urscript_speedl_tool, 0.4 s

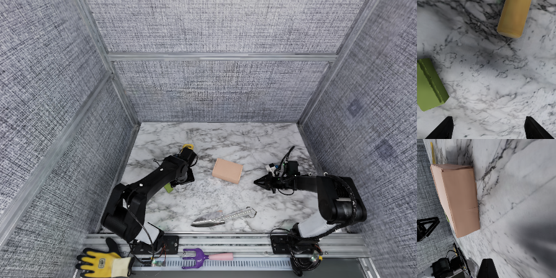R 249 844 400, -82 51 26, 47 86 -22, 0. L -132 811 395, -7 97 24, 95 -1 30, 67. Camera 881, 0 77 64, 100 0 0

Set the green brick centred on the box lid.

speedl(in_tool([0.005, -0.001, 0.001, 0.01, 0.00, -0.01]), a=5) # right
rq_move(255) # right
speedl(in_tool([0.022, -0.078, 0.017, 0.08, -0.03, -0.28]), a=5) # left
rq_move(91) # left
